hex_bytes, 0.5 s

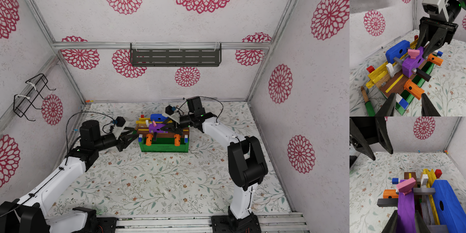R -60 666 493, -93 36 4, 3 -3 100, 22. L -187 645 442, 76 33 56, 59 3 -81, 37. Camera 881, -1 77 64, 100 1 0

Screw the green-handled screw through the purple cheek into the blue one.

800800800800800800FFF52B6E4763AC777A6BC997
